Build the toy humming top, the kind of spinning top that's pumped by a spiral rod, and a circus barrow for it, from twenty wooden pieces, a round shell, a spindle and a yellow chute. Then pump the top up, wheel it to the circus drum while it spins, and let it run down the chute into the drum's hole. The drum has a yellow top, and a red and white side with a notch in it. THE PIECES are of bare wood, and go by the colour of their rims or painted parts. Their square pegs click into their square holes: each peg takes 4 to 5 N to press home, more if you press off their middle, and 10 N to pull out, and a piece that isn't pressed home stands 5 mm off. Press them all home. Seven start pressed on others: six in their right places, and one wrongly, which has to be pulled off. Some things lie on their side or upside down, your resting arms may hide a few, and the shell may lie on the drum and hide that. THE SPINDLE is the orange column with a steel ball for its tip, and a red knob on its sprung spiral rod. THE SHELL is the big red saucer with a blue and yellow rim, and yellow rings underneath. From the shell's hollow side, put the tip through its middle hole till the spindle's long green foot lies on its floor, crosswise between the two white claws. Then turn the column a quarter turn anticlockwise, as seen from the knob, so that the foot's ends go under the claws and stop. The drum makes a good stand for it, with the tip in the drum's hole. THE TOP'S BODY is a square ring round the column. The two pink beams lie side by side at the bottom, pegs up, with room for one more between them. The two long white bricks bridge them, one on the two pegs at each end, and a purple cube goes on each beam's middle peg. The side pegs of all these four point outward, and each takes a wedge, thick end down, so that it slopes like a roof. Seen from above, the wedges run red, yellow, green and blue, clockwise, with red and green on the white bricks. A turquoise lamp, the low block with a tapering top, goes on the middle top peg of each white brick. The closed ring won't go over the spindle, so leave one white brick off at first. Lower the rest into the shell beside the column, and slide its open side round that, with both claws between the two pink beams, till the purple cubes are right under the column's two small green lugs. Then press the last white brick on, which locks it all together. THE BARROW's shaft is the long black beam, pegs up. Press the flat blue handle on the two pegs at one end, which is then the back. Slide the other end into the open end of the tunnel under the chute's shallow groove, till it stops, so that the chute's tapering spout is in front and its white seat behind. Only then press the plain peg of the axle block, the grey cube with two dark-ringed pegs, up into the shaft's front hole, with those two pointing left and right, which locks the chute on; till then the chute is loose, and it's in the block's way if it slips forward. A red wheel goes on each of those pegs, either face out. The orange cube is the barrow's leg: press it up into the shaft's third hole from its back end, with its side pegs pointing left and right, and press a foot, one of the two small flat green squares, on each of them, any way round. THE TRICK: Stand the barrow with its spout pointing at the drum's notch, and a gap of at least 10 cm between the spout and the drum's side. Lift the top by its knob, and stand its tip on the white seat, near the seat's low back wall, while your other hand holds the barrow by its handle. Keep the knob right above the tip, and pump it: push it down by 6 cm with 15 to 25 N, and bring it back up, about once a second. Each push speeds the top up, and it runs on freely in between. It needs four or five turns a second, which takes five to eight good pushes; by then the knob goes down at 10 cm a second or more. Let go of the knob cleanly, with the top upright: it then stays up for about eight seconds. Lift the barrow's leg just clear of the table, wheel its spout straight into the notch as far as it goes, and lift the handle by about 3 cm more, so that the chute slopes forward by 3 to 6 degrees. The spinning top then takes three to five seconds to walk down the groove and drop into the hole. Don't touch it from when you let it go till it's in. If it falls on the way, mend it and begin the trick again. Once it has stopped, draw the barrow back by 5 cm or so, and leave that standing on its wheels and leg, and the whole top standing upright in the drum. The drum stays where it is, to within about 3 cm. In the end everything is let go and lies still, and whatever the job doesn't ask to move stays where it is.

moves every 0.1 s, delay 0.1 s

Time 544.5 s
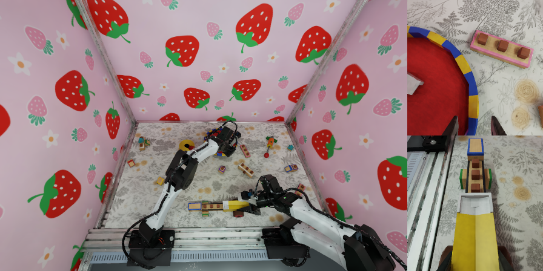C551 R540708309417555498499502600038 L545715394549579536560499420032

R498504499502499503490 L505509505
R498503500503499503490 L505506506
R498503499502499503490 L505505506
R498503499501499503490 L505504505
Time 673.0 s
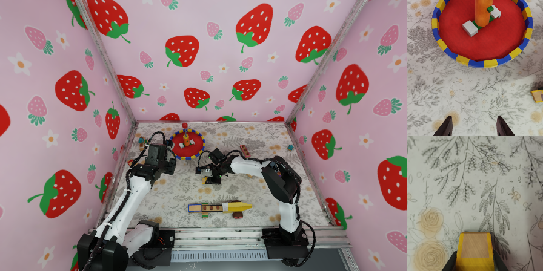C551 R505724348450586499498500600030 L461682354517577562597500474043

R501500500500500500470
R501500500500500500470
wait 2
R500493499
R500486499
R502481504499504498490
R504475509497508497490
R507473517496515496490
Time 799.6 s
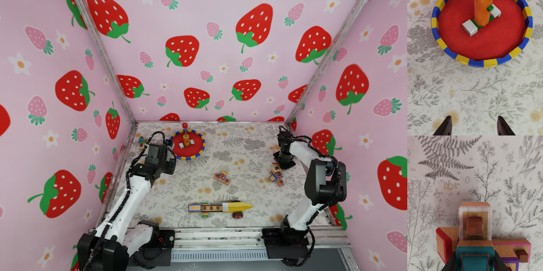C551 R613712365526596509536499407031 L461682354517577561597500474044

R500506496
R500506496
R500505496
R500505496
R500505496
R499505496
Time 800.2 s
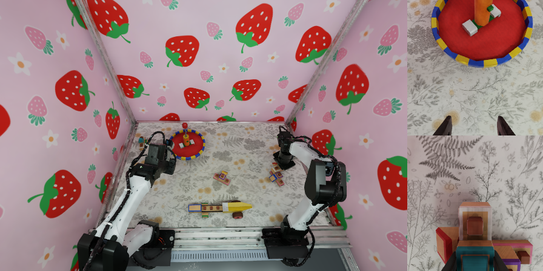C551 R613712365526596510536500407031 L461682354517577561597500474044

R499505496
R500505497
R500505497
R500505497
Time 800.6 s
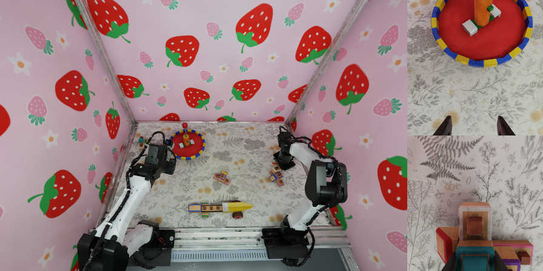C551 R613712365526596511536501407031 L461682354517577561597500474044

R499505497
R500505497
R500501497
R500497498
R499497498
R499497498
R500499498
R500501498
R500502498
R499502498
R499502498
R499502498
R500502498
R500502498
R500502498
R500502498
R500502498
R500502498
R499502499
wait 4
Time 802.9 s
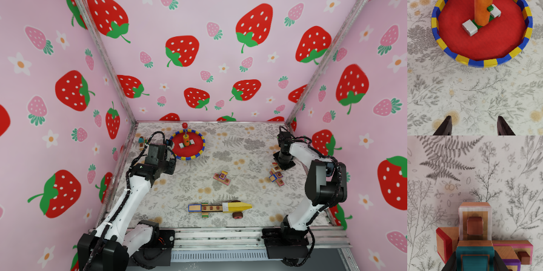C551 R613712365526596510536500407031 L461682354517577562597500474044

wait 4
R500499498
R500497497
R500497497
R499497497
R499499497
R499501497
R500502497
R500503497
R500503497
R499503497
R499503496
R499503496
R500503496
R499503496
R499503496
R499503496
R499503496
R499503496
R499503496
R500502496
R499503496
R500500497
R500497498
R501497498
R500497499
R500499499
R500501499
R500502499
R500502499
R500502499
R500502499
R500502499
R500503499
R500503499
R500502499
R500502498
R500503498
R500503498
R500503498
R500503498
R500503498
R500503498
R500500498
R500497498
R500497499
R501497500
R501499500
R501501500
R501502500
R501502500
R501502499
R501502499
R501502499
R500502499
R500502499
R500502499
R500502499
R500502499
R500502499
R500502499
R500502499
R500502499
R500502499
R500500498
R500497498
R500497498
R500497499
R500499499
R500501499
hold
R500502499
R500502499
R500502499
R500502498
R500502498
R500502498
R500502498
R500502498
R500502498
R500502498
R500502498
R500502498
R500502498
R500502498
R500495499
R500488500
R500487499
R500486499
R501484503503500500490
R502483508506500499490
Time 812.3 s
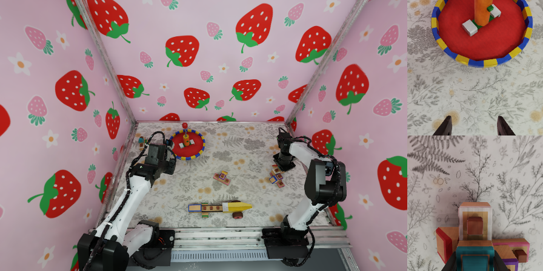C551 R613713362525597504536494407031 L461682354517577562597500474044

R502485510507500499490
R503488511507500499490
R503488510507500499490
R503487510507500499490
R503486511507500499490
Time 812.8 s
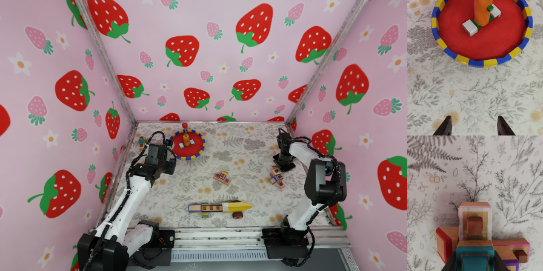C551 R612713361525597503537494407031 L461682354517577562597500474044

R503485512507500498490
R503485512508500498490
R503485512508500498490
R503485512507500498490
R503485511507500498490
R502486510507501499490
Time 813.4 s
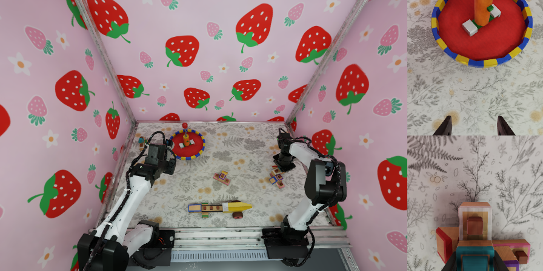C551 R613713362525597504537495407031 L461682354517577562597500474044

R502487510506501499490
R502491508504501499490
R502497504
hold
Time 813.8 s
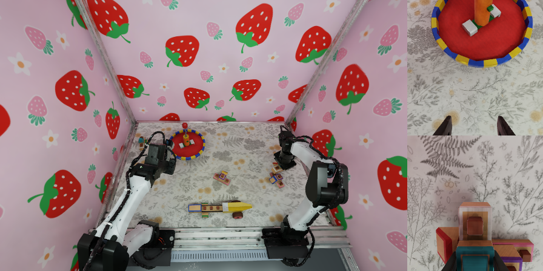C551 R613710365525596511537501407031 L461682354517577562597500474044

R501502498
R501502498
R500502498
R500502498
R500502498
R500502498
R500502498
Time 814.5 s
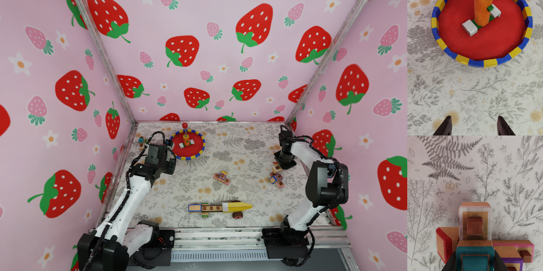C551 R613709364526596510536500407031 L461682354517577562597500474044

R500502498
R500502498
R500502499
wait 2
R499502497
R498503494
R498503491
R498504489
R498501492
R498498496
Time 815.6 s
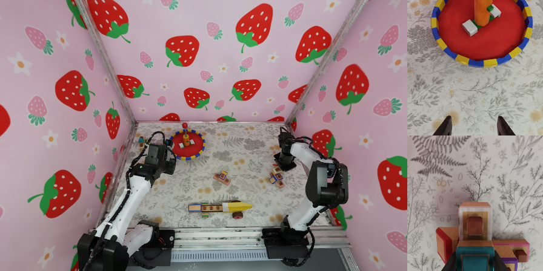C551 R613712362525596507536497407031 L461682354517577562597500474044

R498498500503499499490
R498502500
R498503499
R499503500
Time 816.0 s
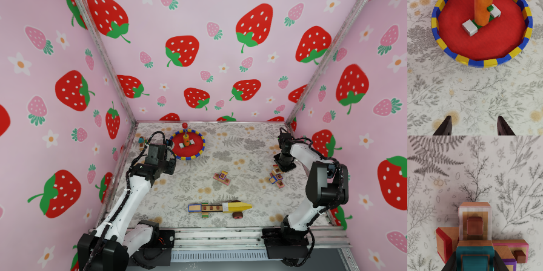C551 R613712362526596508536498407031 L461682354517577562597500474044

R499505500
R498505500
R498504500
R497504499
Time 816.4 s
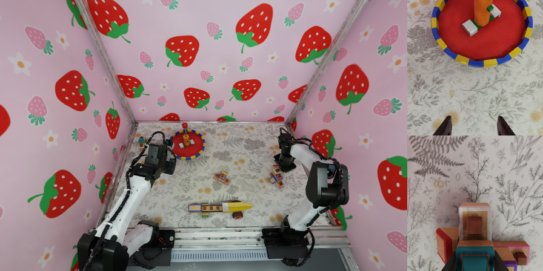C551 R613712362526596508536498407031 L461682354517577562597500474044

R498504499
R498504499
R498504499
R498504499
R498504499
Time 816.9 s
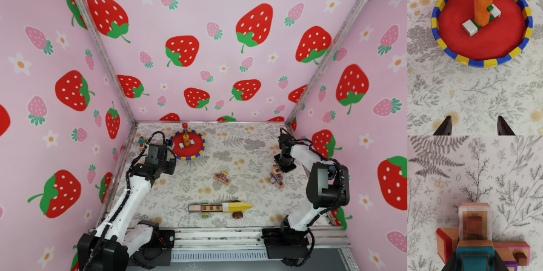C551 R613712362526596510536500407031 L461682354517577562597500474044

R498504499
R499504499
R499504500
R499504500
R499504499
R497503499
R495502499
R496502499
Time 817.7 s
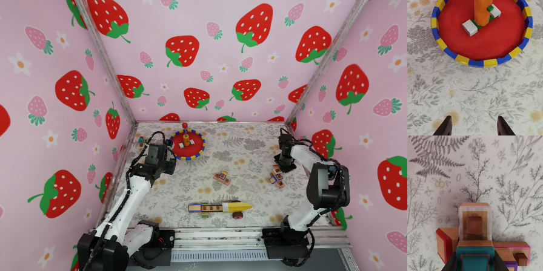C551 R613712362527596510536500407031 L461682354517577562597500474044

R496502499
R496502499
R496502499
R496502499
R496502499
R496502499
R496502499
R497502499
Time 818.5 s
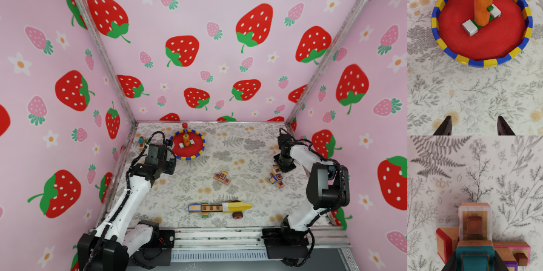C551 R613712362528595511536500407031 L461682354517577562597500474044

R497502499
R497502498
R497502498
R497502499
R498500499
R500497499
R500497499
R500497499
R502498501
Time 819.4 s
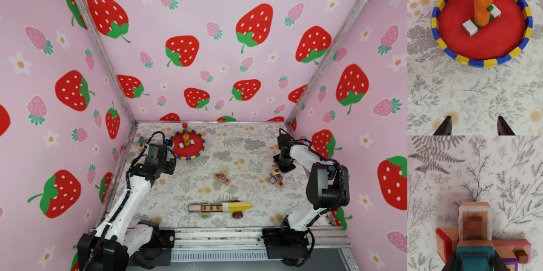C551 R612713361525596509536499407031 L461682354517577562597500474044

R505496502
R505496502
R505496502
R505496502
R505496502
R505496502
R505496502
R505496502
R505496502
R504497502
R503497502
R503496502
R503496502
R503496502
R503496502
R503497502
R503497502
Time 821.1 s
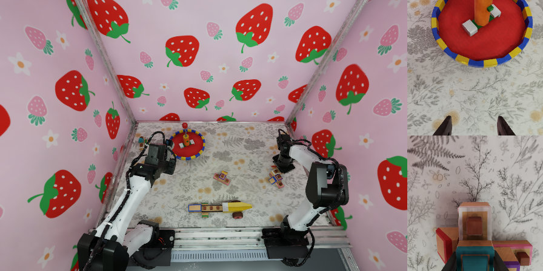C551 R612713361526596509537499407031 L461682354517577562597500474044

R501498501
R500498500
hold
hold
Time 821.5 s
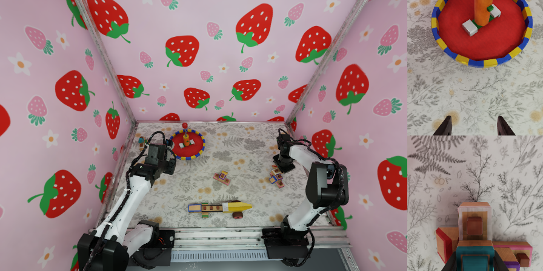C551 R612713362527596510537499407031 L461682354517577562597500474044

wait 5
R499512493497502502490
R498523488494503502490
R496530482491503503490
R494534478488502504490
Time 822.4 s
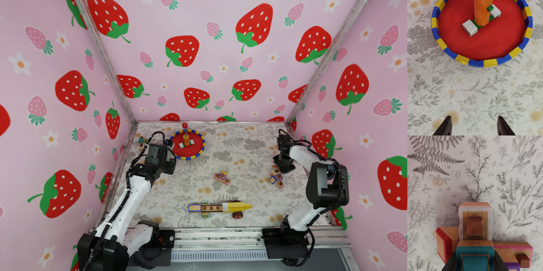C551 R613714361527596510536500407031 L461682354517577562597500474044

R494531478488502504490
R494529479488501504490
R494529479488501504490
R494529479488501504490
R496522485491501503490
R497515491494502502490
R499506497497502501490
R500498502500502500490
R500498502
R500499502
R500499502
R500499502
R500499502
R500499502
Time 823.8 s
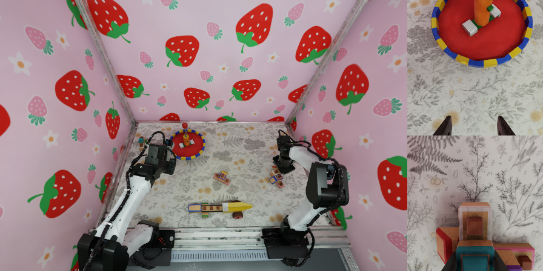C551 R613715361527596510535500406031 L461682354517577562597500474044

R500499502
R500500503
hold
R500502501
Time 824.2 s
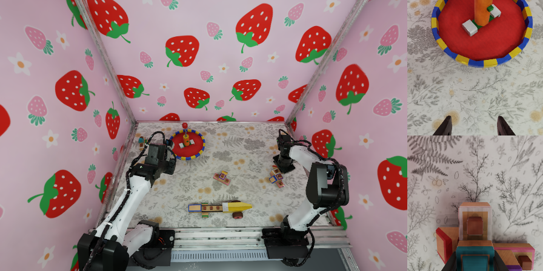C551 R613714362527596510534501406031 L461682354517577562597500474044

R500503500
R500503499
R500502499
hold
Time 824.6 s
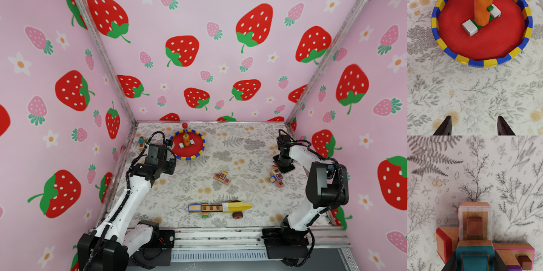C551 R613714362527596510533500406031 L461682354517577562597500474044

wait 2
R493490505500498500490
R486480509500496500490
R476474514501494500490
R467474515501492500490
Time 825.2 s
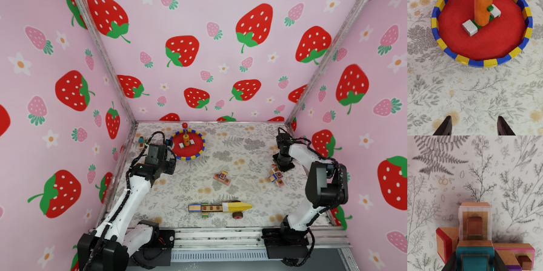C551 R610709365527596512537501407031 L461682354517577562597500474044

R464478512500492500490
R476487505498495500490
R476489504498496500490
R472488504499495500490
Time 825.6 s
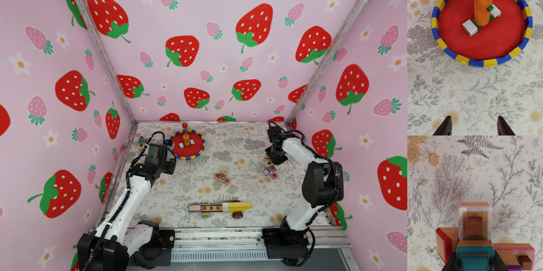C551 R599703369525596515544502410031 L461682354517577562597500474044

R465485507500493500490
R470487505500494500490
R471488503500495500490
R470489501499495500490
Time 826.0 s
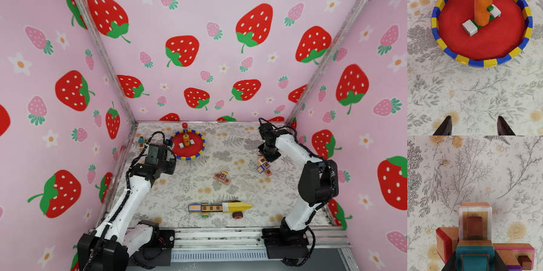C551 R589699372524595518552503414031 L461682354517577562597500474044

R463487503500494500490
R470489502500495500490
R470489500500495500490
R470490497500495500490
